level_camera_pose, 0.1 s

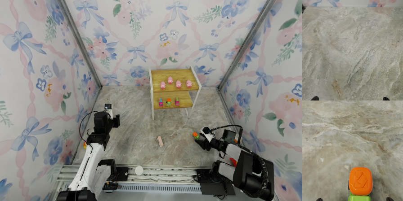R 325 834 344, -61 55 57, 70 3 72, 64. L -246 689 434, 2 50 87, 100 0 -2, 63. Camera 869, 0 78 63, 100 1 0
R581708336439555557570503572064 L439672358502550587600500498063

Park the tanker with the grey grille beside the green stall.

R582711337442556559571499570065 L439672358502550587600500498064
